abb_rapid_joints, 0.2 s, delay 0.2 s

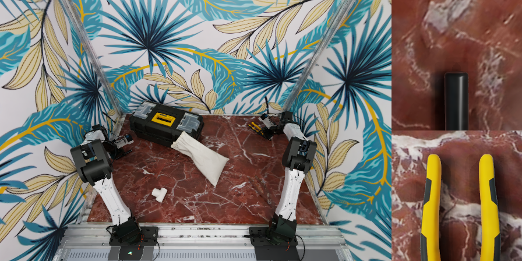R joints -18 147 123 -39 -33 -48, 585 -395 14, 51 40 -76, 62 -79 0, 41. L joints 29 126 93 -53 21 80, 406 458 14, 22 -27 -94, -79 -62 0, 12. Camera -104 48 868, 63 -1 -78, 0 -100 2
T_ROB_R: MoveAbsJ [-17.9,146.7,122.8,-39.3,-32.9,-47.8], vmax, fine, tool0;
T_ROB_R: g_MoveTo 41.2;
T_ROB_L: MoveAbsJ [28.8,126.0,93.3,-53.1,21.2,79.8], vmax, fine, tool0;
T_ROB_L: g_MoveTo 12.2;

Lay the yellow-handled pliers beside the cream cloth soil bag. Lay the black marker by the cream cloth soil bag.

T_ROB_R: MoveAbsJ [-16.6,136.9,118.0,-45.4,-30.9,-46.2], vmax, fine, tool0;
T_ROB_R: g_MoveTo 0.0;
T_ROB_L: MoveAbsJ [26.2,116.7,94.7,-64.5,20.2,76.8], vmax, fine, tool0;
T_ROB_L: g_MoveTo 0.0;
